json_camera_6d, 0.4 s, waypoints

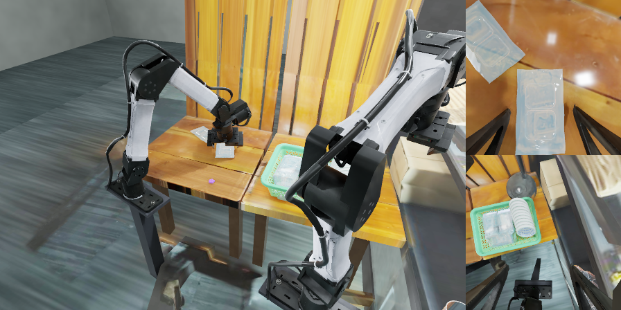R 371 -27 606, 30 47 83, 80 34 -49, 92. L -29 -38 1124, 2 42 91, 100 -1 -2, 91. Camera 641, 0 -82 -58
{"right": {"position": [0.371, -0.027, 0.606], "rotation": [0.516, -0.810, 0.279, 0.803, 0.344, -0.487], "gripper": 0.092}, "left": {"position": [-0.029, -0.038, 1.124], "rotation": [-0.006, -0.910, 0.416, 1.000, -0.014, -0.016], "gripper": 0.091}}

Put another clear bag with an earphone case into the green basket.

{"right": {"position": [0.371, -0.028, 0.606], "rotation": [0.516, -0.810, 0.278, 0.803, 0.344, -0.486], "gripper": 0.092}, "left": {"position": [-0.034, -0.042, 1.136], "rotation": [-0.044, -0.923, 0.382, 0.999, -0.032, 0.038], "gripper": 0.091}}
